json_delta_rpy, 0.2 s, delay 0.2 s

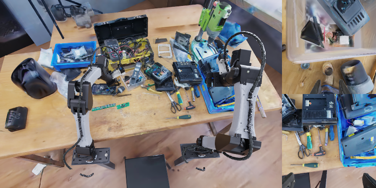R 274 -358 311, 47 1 -88, -1 -100 -1, 93. L 460 166 45, 14 -46 -88, -92 -38 5, 26. Camera -146 19 989, 48 -1 -88, -5 -100 -1

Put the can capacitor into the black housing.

{"left": {"position": {"x": 0.9, "y": -2.3, "z": -3.4}, "grip": 0.27}}
